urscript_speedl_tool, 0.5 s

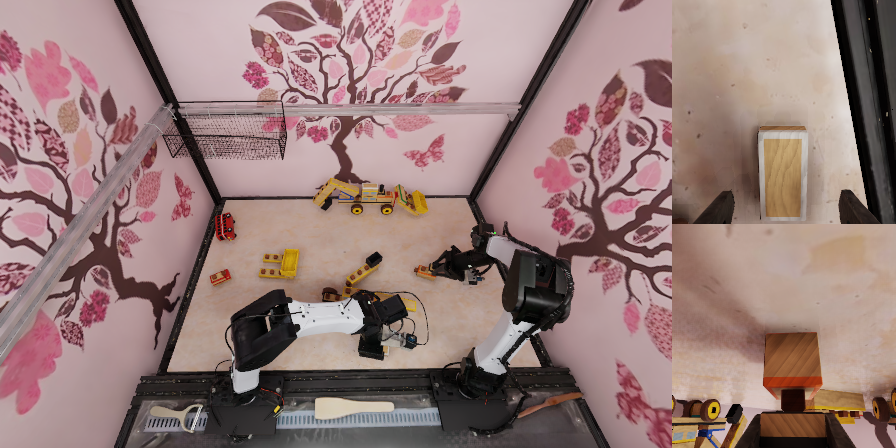R 349 829 477, -57 80 20, -33 -1 -94, 31. L 121 846 231, 25 97 -6, -24 0 -97, 59. Camera 887, 0 77 63, 100 0 0

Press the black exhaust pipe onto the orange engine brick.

speedl(in_tool([0.005, 0.004, 0.002, 0.00, 0.00, 0.00]), a=5) # right
rq_move(207) # right
speedl(in_tool([0.000, 0.000, 0.000, 0.00, 0.00, 0.00]), a=5) # left
rq_move(92) # left
